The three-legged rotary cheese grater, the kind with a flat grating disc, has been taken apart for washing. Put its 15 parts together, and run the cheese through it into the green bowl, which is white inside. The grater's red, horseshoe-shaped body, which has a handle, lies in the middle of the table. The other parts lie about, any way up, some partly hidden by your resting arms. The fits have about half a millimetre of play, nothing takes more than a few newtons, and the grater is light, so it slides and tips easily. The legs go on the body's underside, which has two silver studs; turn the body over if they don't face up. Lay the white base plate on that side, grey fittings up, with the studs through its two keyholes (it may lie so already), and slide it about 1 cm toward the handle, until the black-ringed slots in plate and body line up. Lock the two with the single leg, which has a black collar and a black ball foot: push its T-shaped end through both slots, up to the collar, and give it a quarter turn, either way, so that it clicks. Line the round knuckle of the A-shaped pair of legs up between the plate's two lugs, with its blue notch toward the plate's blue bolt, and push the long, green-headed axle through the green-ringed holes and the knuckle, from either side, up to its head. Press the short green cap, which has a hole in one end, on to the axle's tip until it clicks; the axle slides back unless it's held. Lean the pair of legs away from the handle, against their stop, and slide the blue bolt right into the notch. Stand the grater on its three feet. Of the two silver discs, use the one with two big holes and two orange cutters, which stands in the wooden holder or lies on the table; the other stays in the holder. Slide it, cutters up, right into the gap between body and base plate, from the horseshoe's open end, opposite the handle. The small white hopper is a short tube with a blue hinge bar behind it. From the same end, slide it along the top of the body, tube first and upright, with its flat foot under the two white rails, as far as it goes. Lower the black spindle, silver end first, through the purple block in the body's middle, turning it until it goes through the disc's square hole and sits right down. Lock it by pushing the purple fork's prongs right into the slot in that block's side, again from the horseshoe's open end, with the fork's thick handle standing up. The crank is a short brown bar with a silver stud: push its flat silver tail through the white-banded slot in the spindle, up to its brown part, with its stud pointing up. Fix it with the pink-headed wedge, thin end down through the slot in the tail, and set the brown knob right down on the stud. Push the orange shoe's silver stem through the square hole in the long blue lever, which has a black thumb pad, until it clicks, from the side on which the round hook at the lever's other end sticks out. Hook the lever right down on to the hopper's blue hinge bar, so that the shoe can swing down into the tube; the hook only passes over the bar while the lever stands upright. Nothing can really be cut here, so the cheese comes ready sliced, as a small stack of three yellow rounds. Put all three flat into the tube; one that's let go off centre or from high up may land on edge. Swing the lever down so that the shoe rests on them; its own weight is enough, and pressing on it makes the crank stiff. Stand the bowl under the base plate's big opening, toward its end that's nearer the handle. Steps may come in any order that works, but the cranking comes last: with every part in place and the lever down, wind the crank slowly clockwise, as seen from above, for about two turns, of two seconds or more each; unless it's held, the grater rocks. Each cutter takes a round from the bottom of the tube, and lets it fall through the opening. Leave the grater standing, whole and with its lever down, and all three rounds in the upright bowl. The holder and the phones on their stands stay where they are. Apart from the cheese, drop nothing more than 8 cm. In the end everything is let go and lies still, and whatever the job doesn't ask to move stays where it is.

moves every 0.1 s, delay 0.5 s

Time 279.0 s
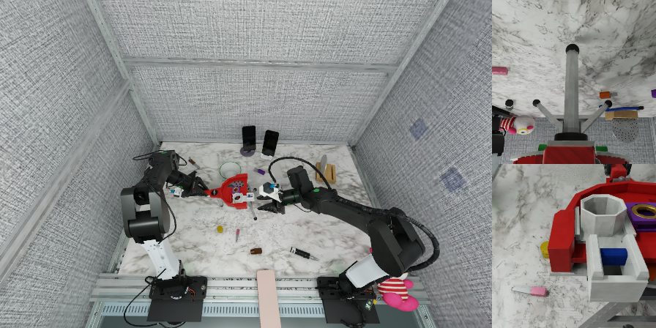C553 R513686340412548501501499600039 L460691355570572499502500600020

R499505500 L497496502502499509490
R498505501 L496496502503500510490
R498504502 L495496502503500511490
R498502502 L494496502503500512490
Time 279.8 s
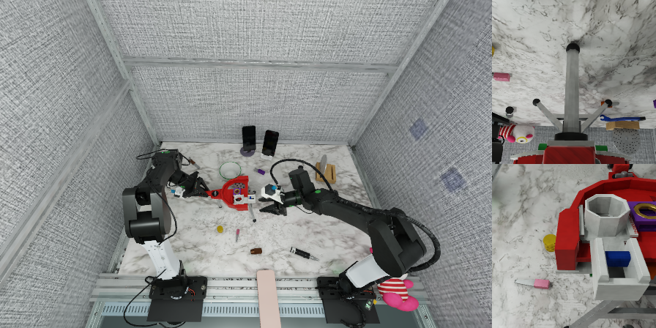C553 R514688339412548500500500600039 L461692354565576497502502600020

R498503501 L491498503503499512490
R499503500 L490498503503499511490
R499504500 L490499503503499510490
R499502499 L489499503503500510490
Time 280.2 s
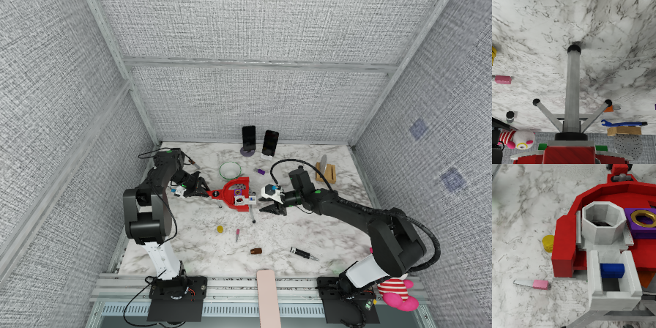C553 R514688340412548501500499600039 L462692354562579497503502600020

L489499503503500510490
L490499503503500509490
L491500502502500507490
L492500502502500505490
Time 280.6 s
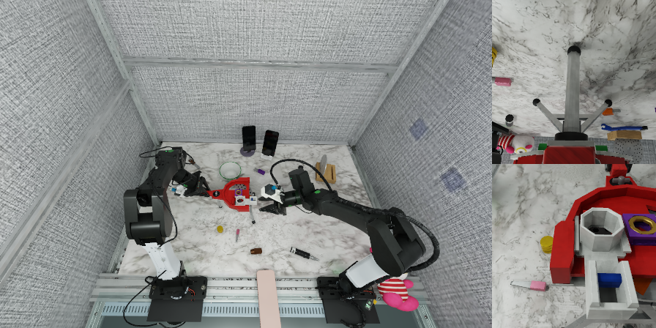C553 R514688340412547501500499600039 L462692354560580497502502600020

L494501502502500504490
L497501502
L498501502
L498502502
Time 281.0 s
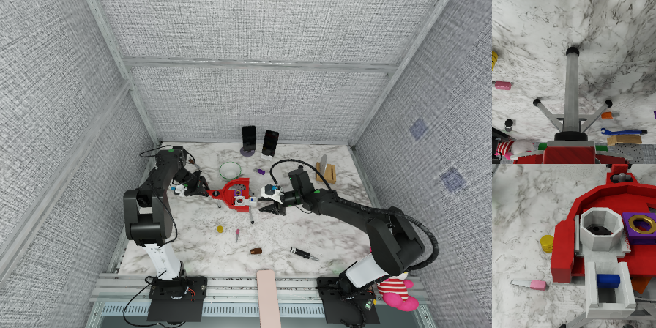C553 R514689340412548501500499600039 L461691354556583498502501600020

L498502502
L499502502
L499502502
L498502502
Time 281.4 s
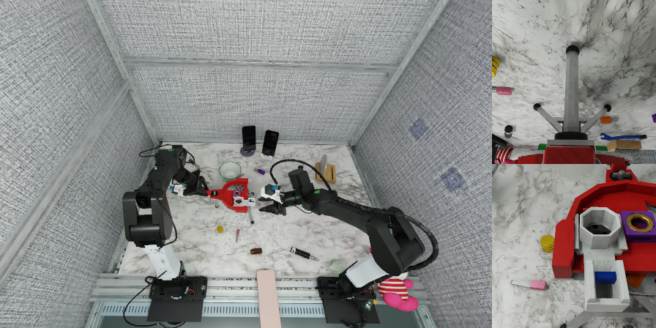C553 R514689340412548501500499600039 L460691354554584498502500600020

L498502502
L498501502
L499501501
L499501501
R499501498
R497502497 L499501500
R495503496 L498501501
R493503496 L499501500
R493502498 L499501501
R494502500
R494503503
R494503504
R493504505
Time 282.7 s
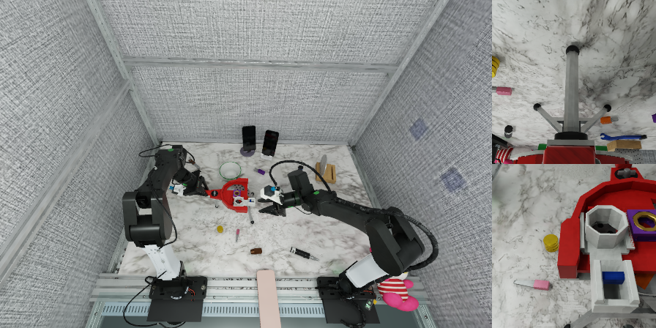C553 R513690338412548499499500600039 L460691354554584498502500600020

R493505505
R493505505
R493503506
R492503506
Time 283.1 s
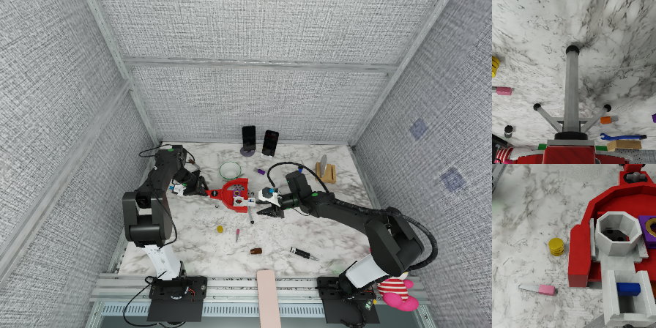C553 R511690337412547498498500600039 L460691354554584498502500600020

R492502506
R493501507
R495499507
R496498507
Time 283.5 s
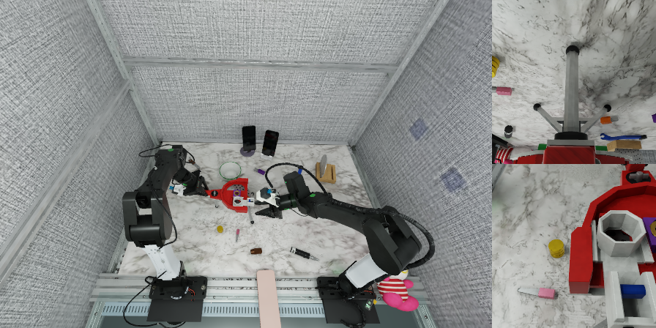C553 R509691337412547498498501600039 L460691354554584498502500600020

R496498507
R496498507
R496498507
R496498507
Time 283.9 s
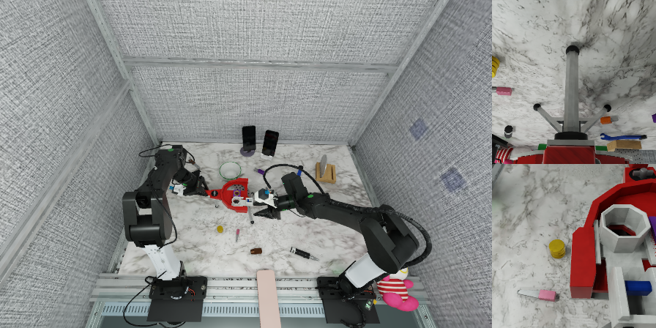C553 R508692337412548498499502600039 L460691354554584498502500600020

R496498506
R497497504
R497497503
R498496502
R498495501
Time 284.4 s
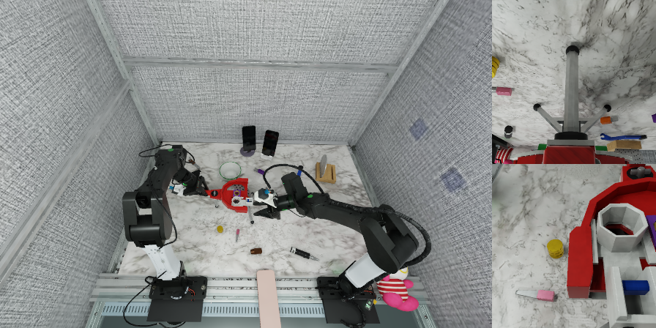C553 R508692337412548499500501600039 L460691354554584498502500600020

R498495500
R498495500
R499495500
R499496500
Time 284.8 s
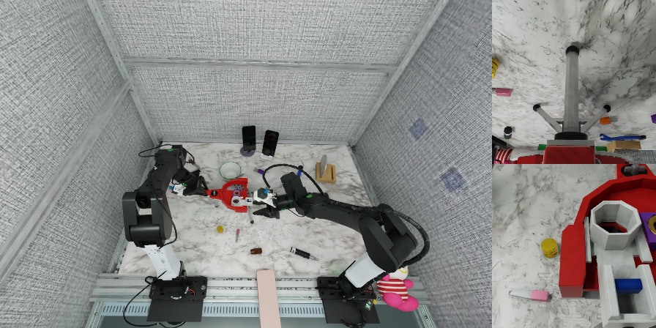C553 R508693338413549501501500600039 L460691355553585499502500600020

R499496499
R499496499
R499497499
R499497499
R499497499
R499497499
R499497499
R499497499
R499497499
R499497500
R499497499
R503497500 L500501499499500500518
R508496501 L500501500500500500518
R511497500 L500501499500500500516
R516502499 L501500496
R516506499497501498500 L501500495
R515511499496502496500 L501500495
R514515499495503495500 L500498495
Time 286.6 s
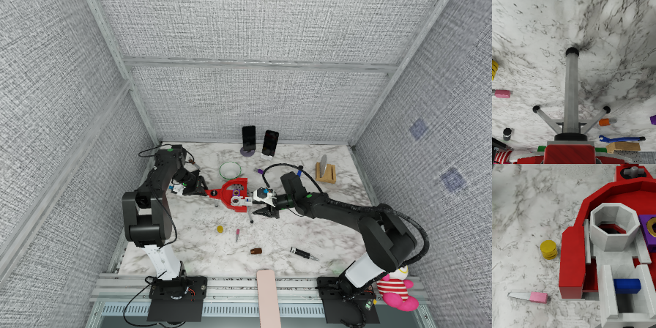C553 R507691339412547501500499600039 L459691356552585501502498600036

R513515499494503495500 L498496495
R513515499494503495500 L498493496
R513515499494503495500 L497491498
R512515498494503495500 L498489499
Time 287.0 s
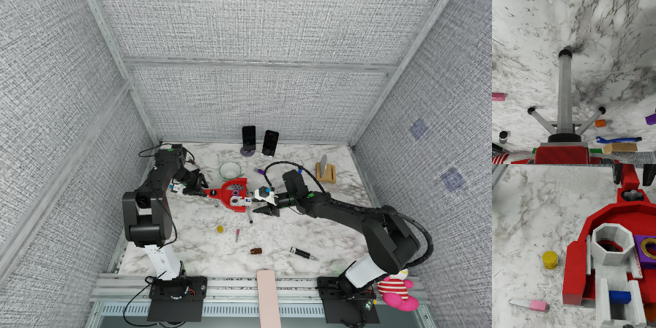C553 R507688338410544500497495600039 L459691356552585501502498600036

R510514496495502495500 L497489498
R507512495496502496500 L496487498
R505509496497501497500 L495485498
R503505499 L493480498
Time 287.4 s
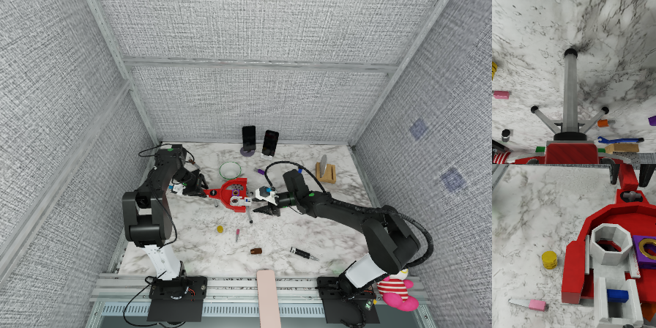C553 R508688339410544500498495600039 L459690355552585500502500600036

R501502502 L491477497
R500501503 L493475490498501500500
R500500502 L496476483498503501500
L500486467497504503500
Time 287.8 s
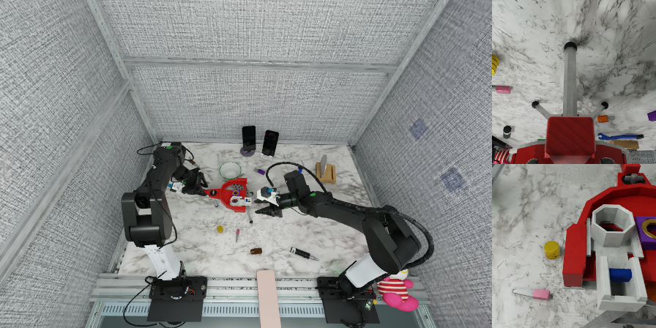C553 R510691338412547499499500600039 L459687355552585500502499600036

L502492456498506505500
L503498449498506507500
L503502461498506506500
L505510465498506507500
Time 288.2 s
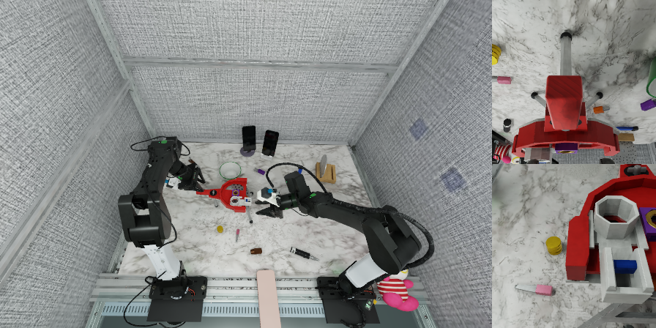C553 R511691338412548499499500600039 L457680355552585500502499600036

L506517465498507509500
L509522459499508511500
L505514473501505509500
L505518480502504510500
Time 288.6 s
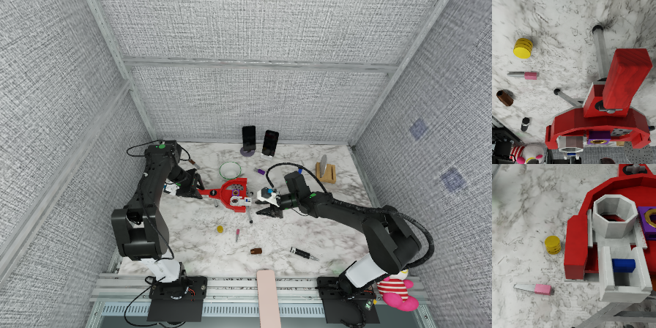C553 R511691338412548499499500600039 L459677342548588498507499600036

L507526483503504511500
L505526485501503510500
L506524492502503509500
L505523501504501508500
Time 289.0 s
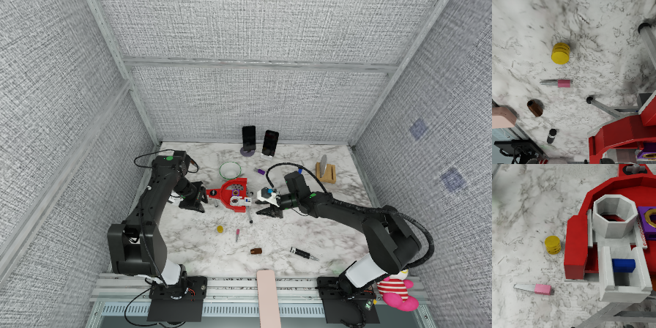C553 R511691338412548499499500600039 L463681330540591492516501599036

L505527504504502508500
L506526505503502507500
L505522510504501506500
L504523510503500506500
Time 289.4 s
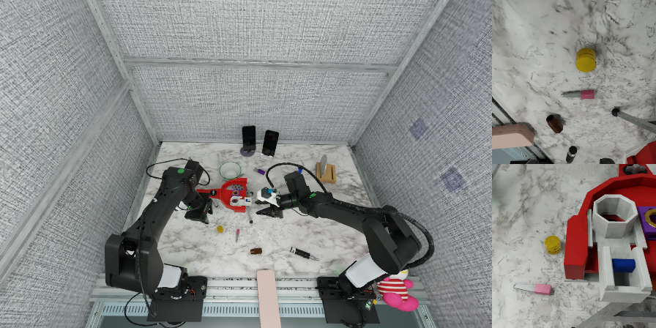C553 R511691338412548499499500600039 L467686324532594491522502597036

L503524507501500505500
L502523506500500505500
L501520505500500504500
L501519503500500503500
